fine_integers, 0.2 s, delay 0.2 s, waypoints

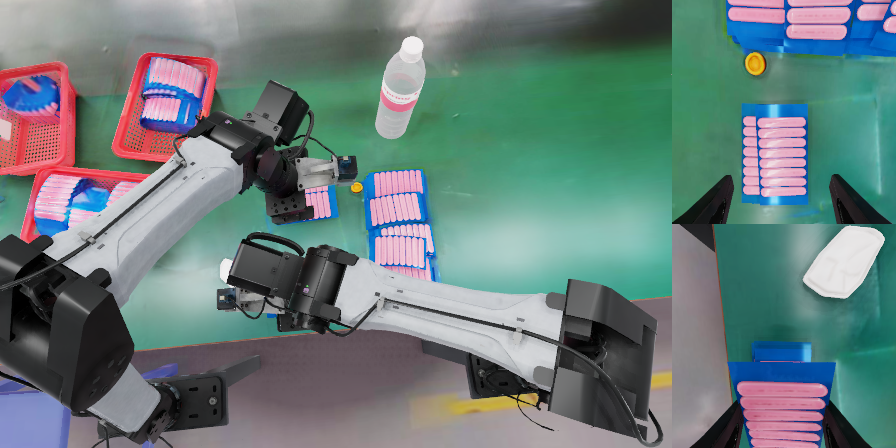R 150 78 62, 1 25 -97, 100 -2 1, 56. L 322 43 69, 2 -32 -95, -100 -2 -2, 72. Camera 101 12 700, 25 -2 -97, -10 -100 0
15000,7846,6233,-21098,-20717,-2720,5568,32216,4290,6909,20673,-20404,3554,7161

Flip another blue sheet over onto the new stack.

14544,7287,4233,-22368,-21249,-735,5094,32473,4868,4109,22285,-21026,997,7230
